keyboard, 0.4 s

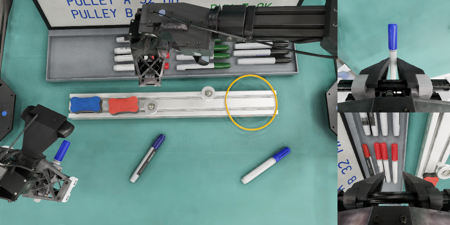R -52 597 245, -11 99 12, 4 12 -99, 39. L -254 598 -10, -2 100 1, 91 2 -41, 13. Camera 681, -1 98 20, 100 1 0

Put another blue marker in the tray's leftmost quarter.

R> d12 r5 s10 k1 q11 z7 L> d3 r17 w44 i1 e10 j1 x13
